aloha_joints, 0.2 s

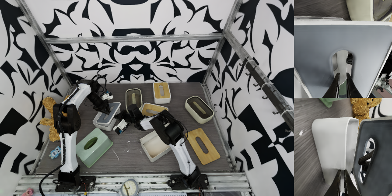R joints 41 127 71 31 -27 -102, 381 126 60, 32 87 -37, 12 35 93, 9. L joints -7 132 119 -88 32 18, 395 172 95, -23 -50 -84, -28 -79 55, 14. Camera -133 -87 888, 63 0 -77, -1 -100 -1
[-0.118, 2.304, 2.077, -1.542, 0.553, 0.310, 0.15, 0.717, 2.221, 1.238, 0.534, -0.472, -1.787, 0.10]

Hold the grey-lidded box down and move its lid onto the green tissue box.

[-0.101, 2.266, 2.077, -1.527, 0.474, 0.301, 0.28, 0.718, 2.199, 1.226, 0.502, -0.471, -1.791, 0.09]
